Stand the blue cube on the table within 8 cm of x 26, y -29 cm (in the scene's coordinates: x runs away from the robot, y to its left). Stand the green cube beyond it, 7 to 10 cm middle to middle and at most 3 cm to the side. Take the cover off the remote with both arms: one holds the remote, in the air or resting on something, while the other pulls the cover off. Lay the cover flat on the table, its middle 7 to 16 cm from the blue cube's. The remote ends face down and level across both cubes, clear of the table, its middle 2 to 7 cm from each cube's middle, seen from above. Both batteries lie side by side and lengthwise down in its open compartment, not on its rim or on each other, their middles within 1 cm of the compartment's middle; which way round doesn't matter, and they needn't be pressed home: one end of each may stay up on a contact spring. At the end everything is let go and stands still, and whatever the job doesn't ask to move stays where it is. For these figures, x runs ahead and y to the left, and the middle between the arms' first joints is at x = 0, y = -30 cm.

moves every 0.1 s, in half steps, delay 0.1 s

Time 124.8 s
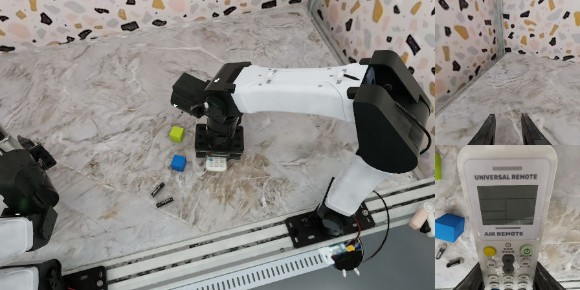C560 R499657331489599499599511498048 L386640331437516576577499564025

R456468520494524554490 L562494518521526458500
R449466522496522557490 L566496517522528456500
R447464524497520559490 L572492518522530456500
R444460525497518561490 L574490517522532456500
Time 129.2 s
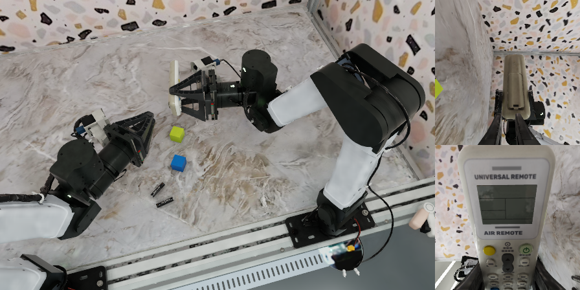C560 R474629353400501491501600499048 L464633343549505587503400505017

L505478503507500496500
L503482503505500497500
L502490500
L500492500
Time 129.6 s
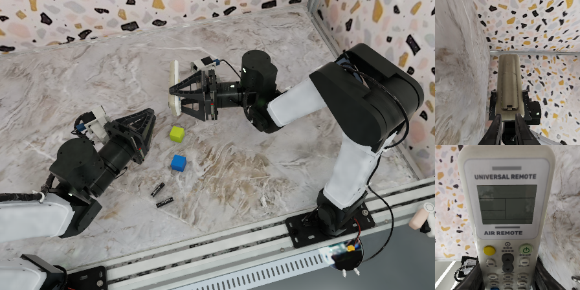C560 R474629353400501491501600499048 L465631343549503587501400503017

L500494500
L500496500
L500496500
L500494500
L500496500
L500496500
L500496500
L500496500
L500496500
L500496500
L509496504
L516498510504500499500
L516498510
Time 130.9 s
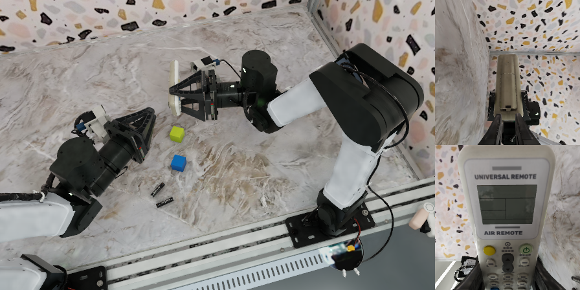C560 R474629353400501491501600499048 L465630344549502587501400502017

L514506510
L512502509
L516500510
L514502510
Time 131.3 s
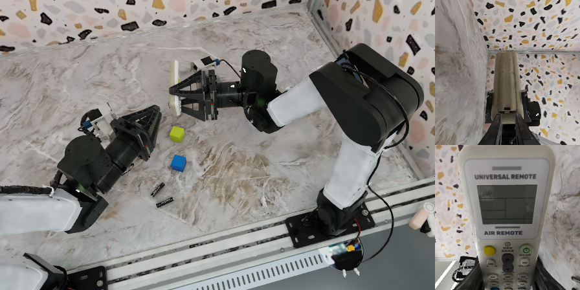C560 R474629353400501491501600499048 L468630345550501587500400501017

L515506508
L515506508
L513506507
L505506505
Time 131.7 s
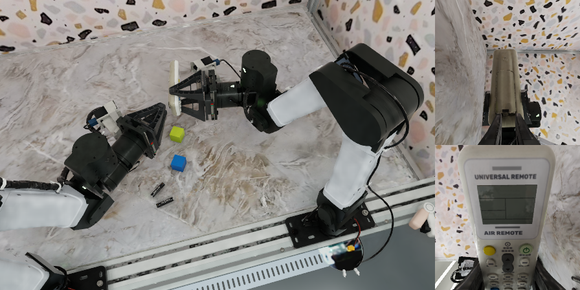C560 R474629353400501491501600499048 L471630346550500587500400500017

L499508504
L500508502
L500510502
L500508502
L500508502
L500508502
L500508502
L500508502
L500508502
L500508502
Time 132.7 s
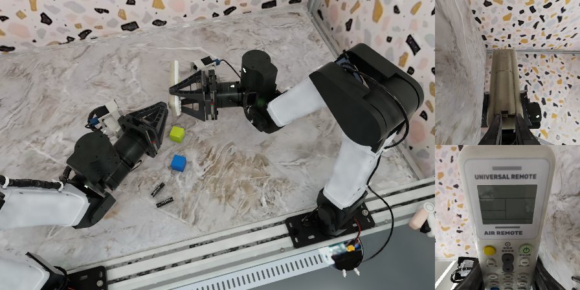C560 R474629353400501491501600499048 L471630347549500587500400500017

L500504500
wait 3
L501500502
L505500503
L509500504
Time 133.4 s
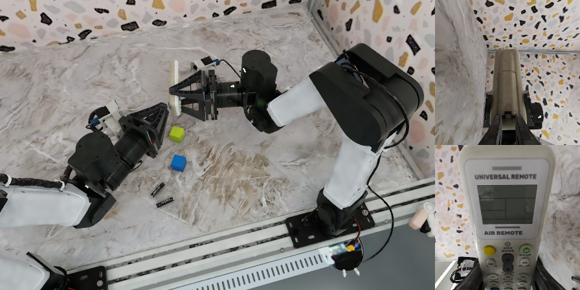C560 R474629353400501491501600499048 L471631347549501587500400501017

L513502505
L513502507
L510502511
L507500506
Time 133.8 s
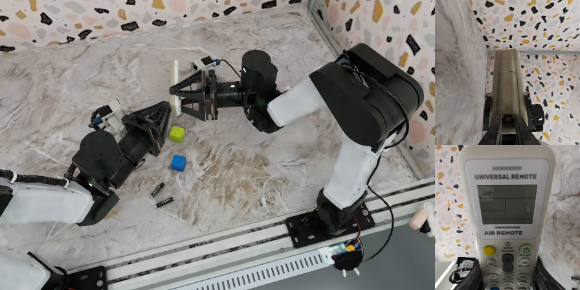C560 R474629353400501492501600499048 L472631348548501588500400501017

L508500502
L506500500501502502495
L506500500501502502495
L506500500501502502495
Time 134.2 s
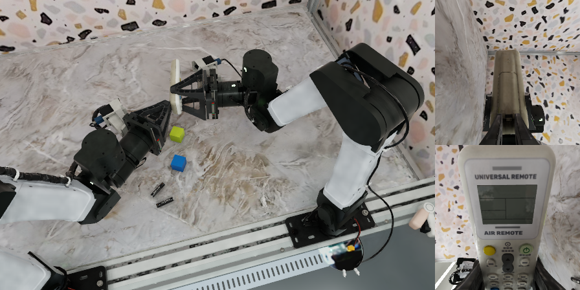C560 R474629354400501492501600499048 L473631349548501588501400501014

R499502498 L506500500501502502495
L506500500501502502495
R499500498 L506500500501502502495
R499500496 L506498500502502500495
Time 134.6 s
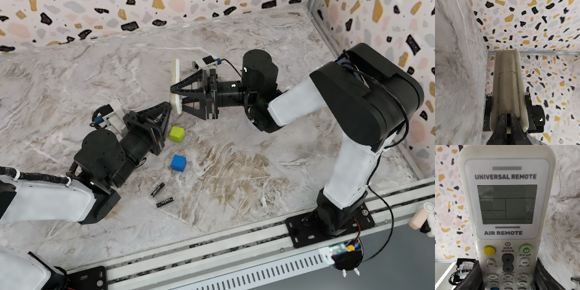C560 R474629354400501493501600499048 L473631349548501588501400501006

R499500496 L506498500502502500495
R499500496 L504498501
R499500496 L504498499500502500508
R499500496 L504498499
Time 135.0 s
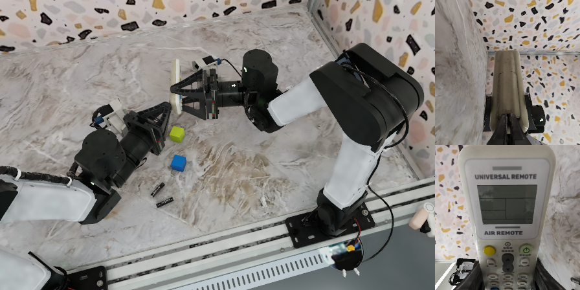C560 R474630354400501493501600499048 L473631349548501588501400500005

R497500495 L504498499
R499500496 L504498499
R499500496 L504498499
R499500496 L504498499
R499500496 L504498499
R499500496 L504498499
R499500496 L504498501
R499500496 L504498499
R499500496
R499500496
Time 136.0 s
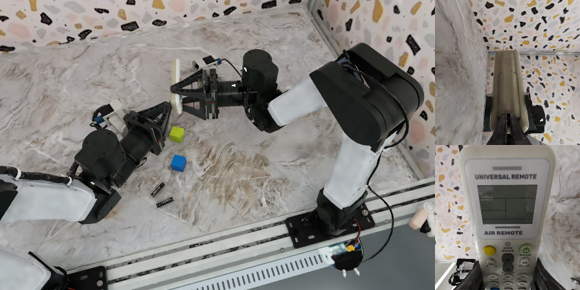C560 R474630354400501493501600499048 L473631349548501588501400501005

R499500496
R499500496
L500498498500506500500
L496498499500510500500
L494498499500516500500
L493498496500520500500
R499500496 L494498492500526500500
R499500496 L490498491500528500500
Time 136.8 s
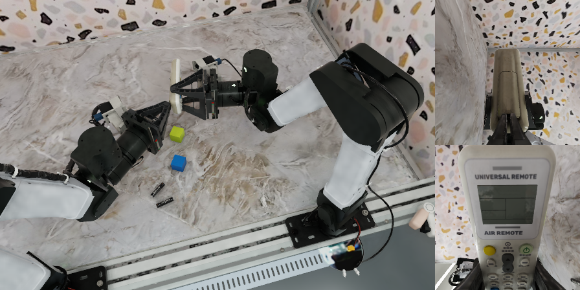C560 R474630355400501493501600499048 L472631349553501585501400501005

R499500496 L488498491500532500500
L486498490500534500500
L485498492500534500500
L487498495500534500500
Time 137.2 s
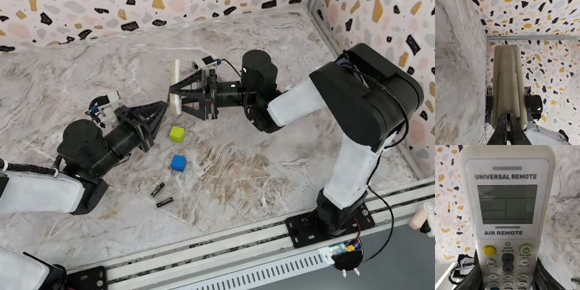C560 R474630354400501493501600499048 L470631349565501576501400501005

L487498495500536500500
L486498497502536500500
L486498498502538499500
L486500498502538499500
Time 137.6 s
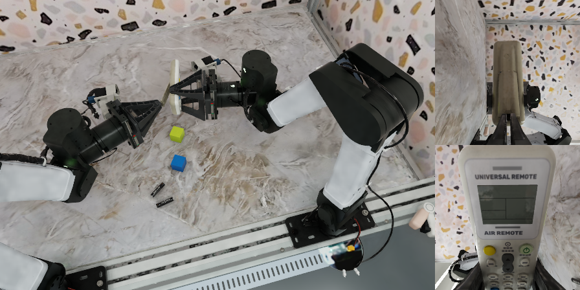C560 R474629354400501493501600499048 L468631349577502564501400502005

L486498488502530499500
L487500476502522499500
L485498469502512499500
R500502506 L483500469502506499500
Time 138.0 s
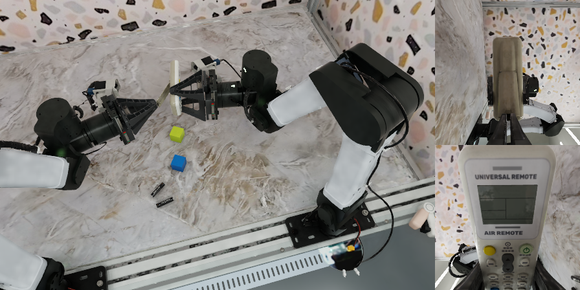C560 R474629353400501490501600499048 L466631349585502553501400501005

R499502510 L484500467
R501502513 L484500465
R502502517500508500490 L484500465
R503500521500510500490 L484500465
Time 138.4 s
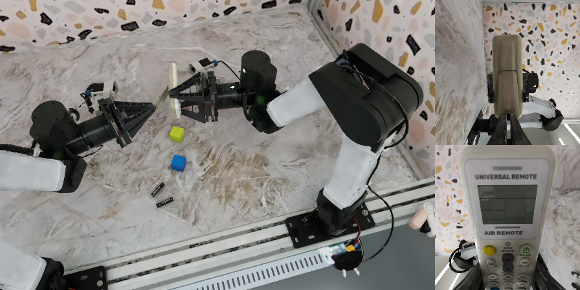C560 R474629351401501487501600499048 L465631347586501551501400501005

R502502523500512500490 L482500466
R502502525500514500490 L482500475
R502502525500514498490 L484502482
R502502525500514500490 L487508486
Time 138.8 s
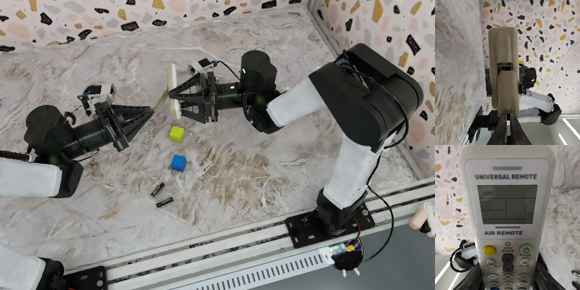C560 R474629350401501486501600499048 L464629343587500549501400499005

R501502527500514500490 L486512488494496499500
R501500527502514500490 L486512490494496499500
R501500527502514500490 L486512490494496499500
R501500527502514500490 L486512490494496499500
R501500527502514500490 L486512490494496499500
R501500527502514500490 L486512490494494499500
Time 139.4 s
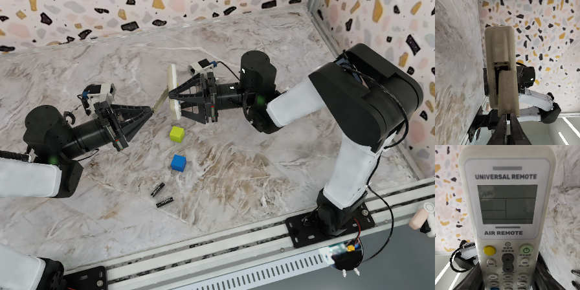C560 R474630350401501486501600499048 L464629343587500549501400498005

R502500525502512500490 L488510491496496499500
R503500521500510500490 L489508493
R500498515500508500490 L489506493
R501498513 L489508493496496499500
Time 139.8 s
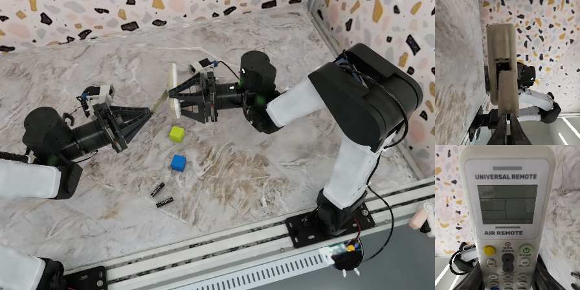C560 R473630351401501488501600499048 L464630343587500549501400499005

R501498511 L491508494496496499500
R501498511 L491508494496496499500
R502498509 L491508494496496499500
R502498509 L491508494496496499500
R502498509 L491508494496496499500
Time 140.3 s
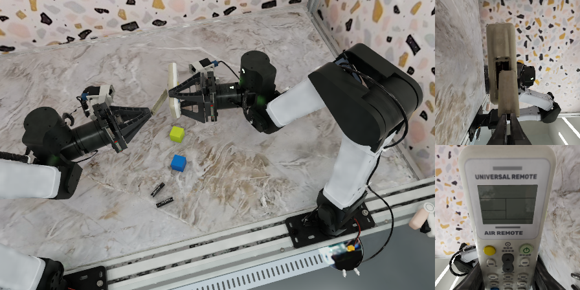C560 R473630352401501489501600499048 L464630343587500549501400499005

R502498509 L491506496
R502498509 L494502500
R500498508 L496500501
R500498506
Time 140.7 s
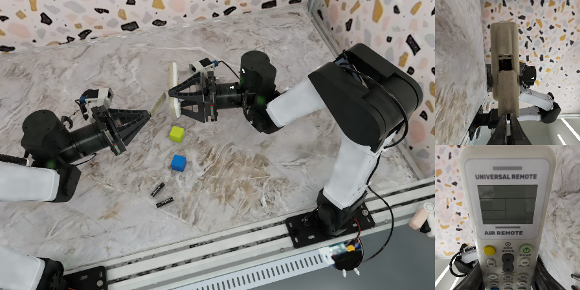C560 R473630352401501489501600499048 L463630342587500550501400500005

R501498504
R501498504
R501498504
R501498502
R501498502
R501498502
R501498502
R501498502
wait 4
L484502500501496502500
L469502498503492505500
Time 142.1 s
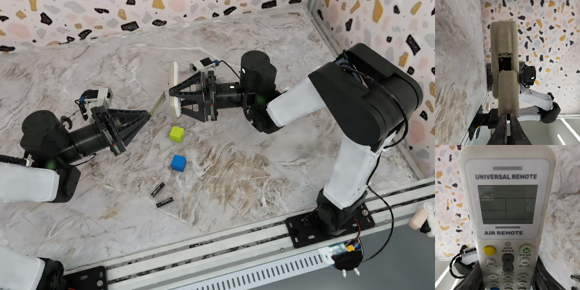C560 R474630353400501490501600499048 L462630342587500550500400500005

L461514498507482514500
L464528497513474524500
L476542498512472534500
L480552505512470540500
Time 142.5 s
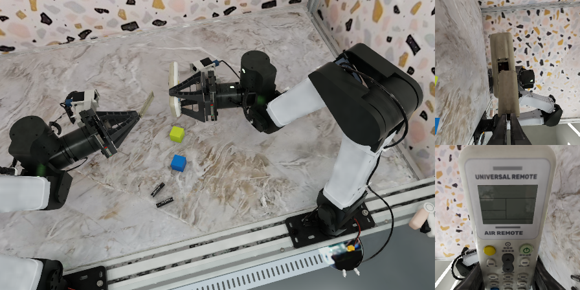C560 R474630353400501490501600499048 L457630341581502558506400494005

L483554510511470546500
L487558509510472552500
L488564507509476556500
L486566507506478557500
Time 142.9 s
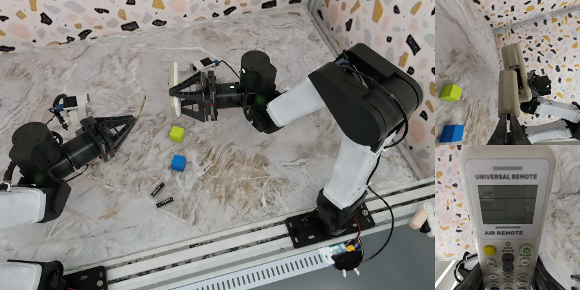C560 R474630353400501490501600499048 L454634341571510570526404488005

L486574505503482561500
L487574503503484563500
L488570499503490563500
L487568501503492563500
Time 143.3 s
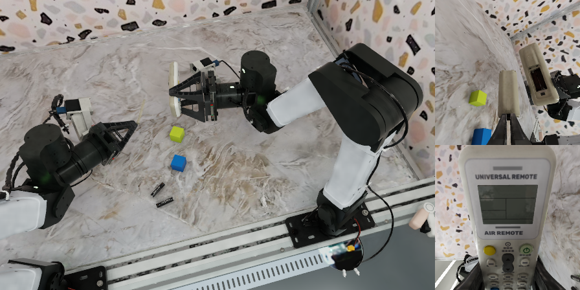C560 R474630353400501490501600499048 L452641342560524577551415487005

L488564499502494565500
L490558499502498565500
L489550501502500565500
L488542505504502565500
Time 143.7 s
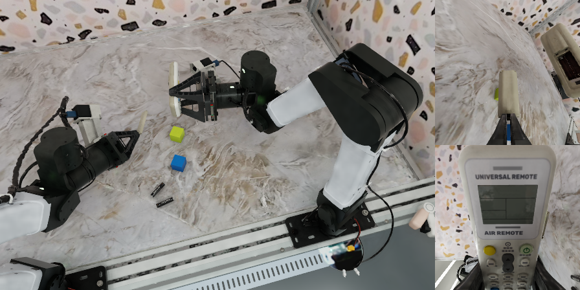C560 R474630353400501490501600499048 L451649341549538578573432487005

L490532508505504563500
L492530508505506563500
L492534508502508565500
L492542506502508565500
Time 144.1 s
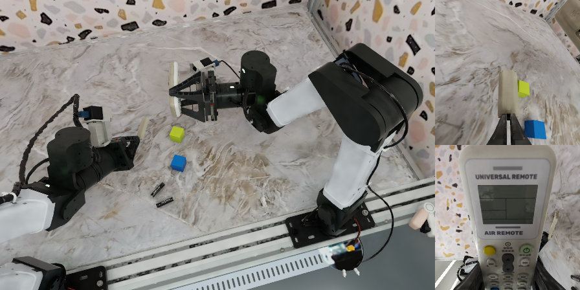C560 R474630353400501490501600499048 L450653341539548579588455484005

L490550506500510566500
L489556503496510563500
L490540506498508549500
L494532507498508541500
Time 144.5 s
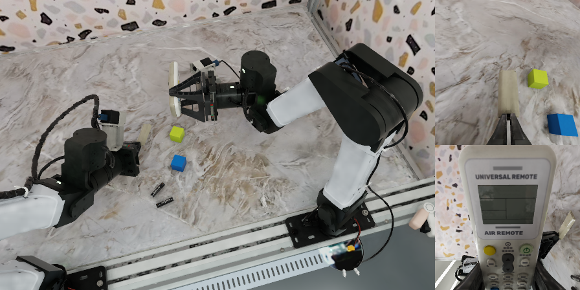C560 R474630353400501490501600499048 L449659340528557577596481480005

L496528507499508535500
L498528508498508532500
L500526506498506524500
L502522509500504516500
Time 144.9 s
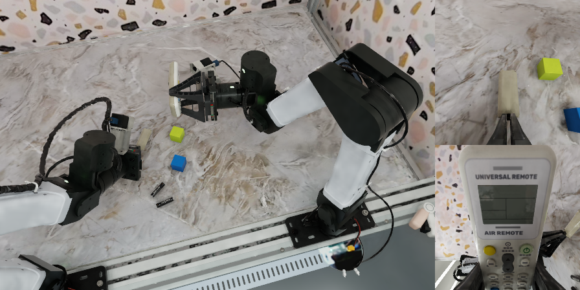C560 R474630353400501490501600499048 L448664340521561576597495477005

L506518510501502511500
L506518510502502507500
L506514508
L505512505
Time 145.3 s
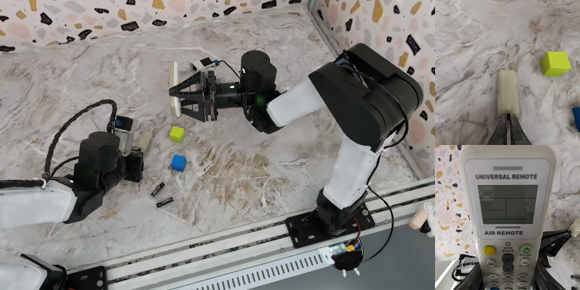C560 R474630353400501490501600499048 L448666341520562576597498476005

L503510503
L502512500
L502514499497502505500
L502516499497502505500
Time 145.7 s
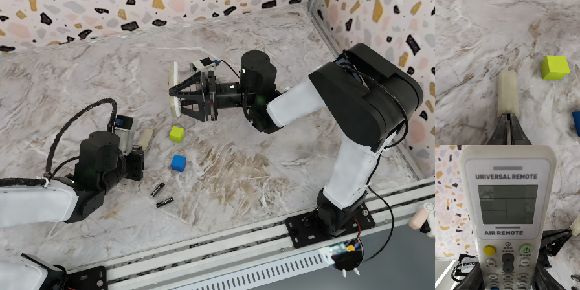C560 R474630353400501490501600499048 L448666342520561577597498476006

L500516498497502505500
L500516498497502505500
L500514498497502505500
L503514497497502505500
L503514497497502505500
L501514496497502505500
L501514496497502505500
L500514498497502505500
L500518498497502505500
L500522498497502505500
L500528498497502505500
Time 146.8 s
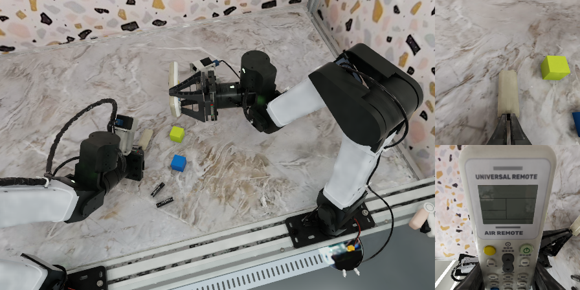C560 R474630353400501490501600499048 L449666342520561577597498476006

L500532498497502505500
L500526498497502505500
L500518500497502505500
L502512500499502504515
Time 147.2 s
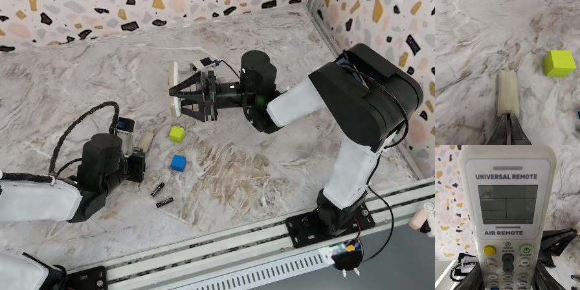C560 R474630353400501490501600499048 L448668342520561576597498476006

L502512499499502504515
L502512499499504506510
L501514496497502505500
L499498489497502505500
